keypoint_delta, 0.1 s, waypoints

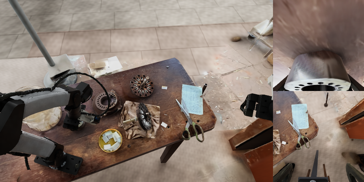R 384 462 231, 10 90 43, 96 2 -27, 93. L -298 748 319, -25 97 0, -12 -3 -99, 82. Camera 772, 0 83 55, 100 0 0

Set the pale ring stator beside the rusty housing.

R500500500 L501499502498501493502498515
